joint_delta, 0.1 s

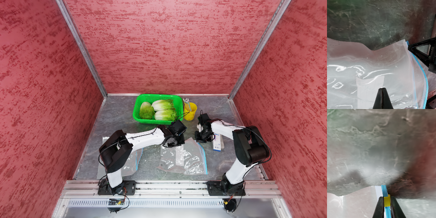R joints 15 100 55 -39 -10 18, 286 -197 20, 5 17 -98, -3 -99 -17, 10. L joints -54 104 71 -29 5 -59, 240 -59 95, 19 -43 -88, 0 -90 44, 0. Camera -120 49 882, 63 0 -78, 0 -100 1

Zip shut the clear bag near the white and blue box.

R525512522520507619490 L499500497507499499500
